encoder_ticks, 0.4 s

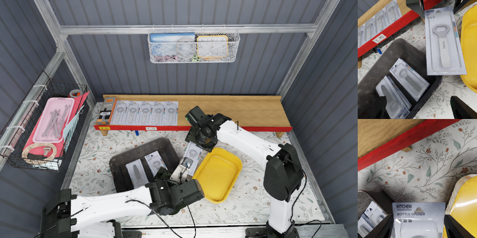R joints 40 111 96 -56 6 63, 359 -33 137, 31 13 -94, -38 -89 -25, 67. L joints -73 77 54 -47 -49 -31, 200 74 170, 77 -2 -64, -35 -85 -40, 88. Camera -107 54 902, 62 -1 -78, -2 -100 -1
2499,3313,3138,1415,2118,2764,67,1218,2925,2668,1518,1496,1700,88

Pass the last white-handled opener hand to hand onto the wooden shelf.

2526,3320,3173,1438,2113,2784,54,1220,2942,2661,1592,1500,1704,89
